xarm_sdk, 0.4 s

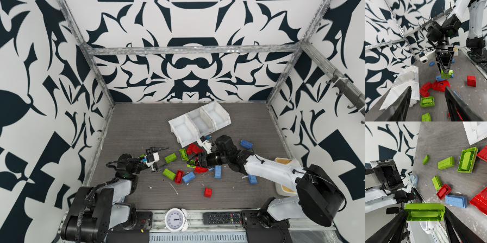R 216 16 154, 6 86 -50, 24 -50 -83, 63. L 232 127 205, 30 -95 3, -89 -29 -34, 63. Camera -97 63 884, 61 0 -79, -1 -100 -1
right.set_servo_cartesian([216.3, 15.6, 154.1, -121.1, -13.9, 4.1])
right.set_gripper_position(577)
left.set_servo_cartesian([231.9, 127.2, 204.6, -84.9, -69.9, -167.3])
left.set_gripper_position(581)

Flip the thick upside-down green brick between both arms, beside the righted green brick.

right.set_servo_cartesian([208.1, 10.0, 200.2, -102.0, -21.3, 2.6])
right.set_gripper_position(478)
left.set_servo_cartesian([212.4, 83.5, 211.2, -83.2, -67.6, -180.4])
